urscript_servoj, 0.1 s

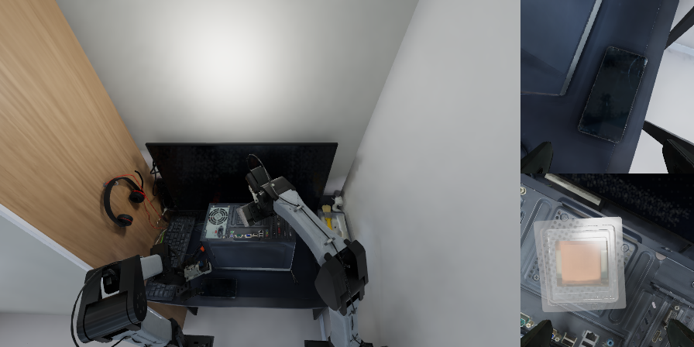R joints 34 113 112 -68 3 6, 383 -2 338, 33 16 -93, 46 -89 1, 92. L joints 22 93 31 -30 32 93, 212 241 124, 17 -50 -85, -94 -34 1, 90. Camera -44 -24 984, 70 4 -71, 4 -100 -2
servoj([0.5942, 1.9729, 1.9464, -1.1785, 0.0513, 0.1094]) # right
rq_move(2) # right
servoj([0.3885, 1.6210, 0.5350, -0.5217, 0.5568, 1.6181]) # left
rq_move(7) # left

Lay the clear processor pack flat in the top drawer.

servoj([0.6210, 2.0914, 2.1086, -1.2266, 0.0596, 0.1091]) # right
rq_move(0) # right
rq_move(5) # left
